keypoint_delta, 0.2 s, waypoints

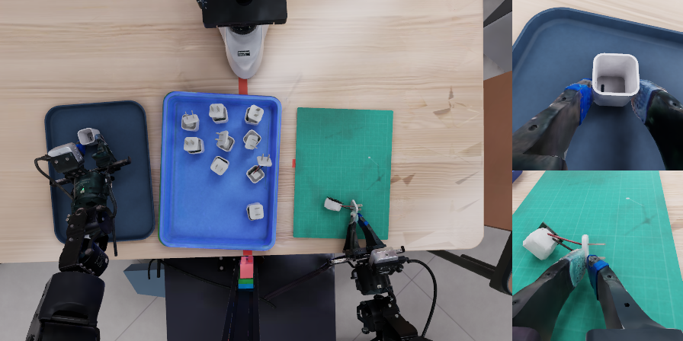R 228 693 -118, -15 30 94, 99 10 12, 4. L -343 700 48, -25 52 82, 95 -1 30, 31. Camera 724, 2 100 -3, 100 -2 0

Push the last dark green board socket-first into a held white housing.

R499493501503501500494499499 L503492498473501492531500511
